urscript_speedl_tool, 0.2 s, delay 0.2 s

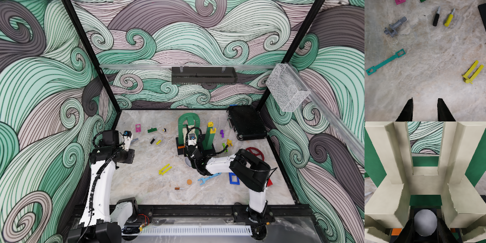R 48 794 500, -15 34 93, 99 0 15, 29. L -268 698 360, 6 89 46, 99 0 -14, 31. Camera 887, 0 76 64, 100 0 0

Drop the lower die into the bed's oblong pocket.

speedl(in_tool([-0.008, 0.001, 0.003, -0.02, -0.04, 0.00]), a=5) # right
rq_move(255) # right
speedl(in_tool([0.000, 0.000, 0.000, 0.00, 0.00, 0.00]), a=5) # left
rq_move(168) # left
